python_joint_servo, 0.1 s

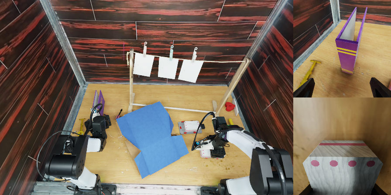R joints 3 83 42 -47 0 -87, 218 -303 29, 1 0 -100, 100 -4 1, 70. L joints -1 91 23 41 -26 -8, 376 366 87, 82 41 -41, 42 -91 -7, 91. Camera -101 53 893, 63 2 -78, 3 -100 0
right.servo_j([0.060, 1.455, 0.733, -0.822, 0.006, -1.522])
right.gripper.move(0.070)
left.servo_j([-0.016, 1.580, 0.398, 0.715, -0.452, -0.143])
left.gripper.move(0.091)

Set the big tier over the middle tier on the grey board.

right.servo_j([0.060, 1.447, 0.754, -0.875, 0.005, -1.522])
right.gripper.move(0.059)
